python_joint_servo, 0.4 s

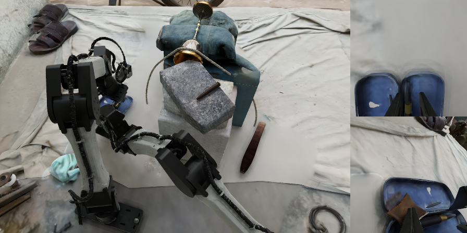R joints 67 153 115 13 11 -25, 307 401 35, 52 74 -42, 83 -32 46, 0. L joints 23 116 80 -40 9 32, 403 372 33, 28 -5 -96, -18 -98 0, 25. Camera -116 -17 782, 54 17 -82, 29 -96 -1
right.servo_j([1.166, 2.669, 2.000, 0.230, 0.188, -0.442])
right.gripper.move(0.000)
left.servo_j([0.406, 2.021, 1.389, -0.695, 0.153, 0.565])
left.gripper.move(0.025)

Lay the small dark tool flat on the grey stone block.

right.servo_j([1.167, 2.675, 2.006, 0.207, 0.186, -0.437])
left.servo_j([0.403, 2.032, 1.356, -0.680, 0.152, 0.571])
left.gripper.move(0.023)
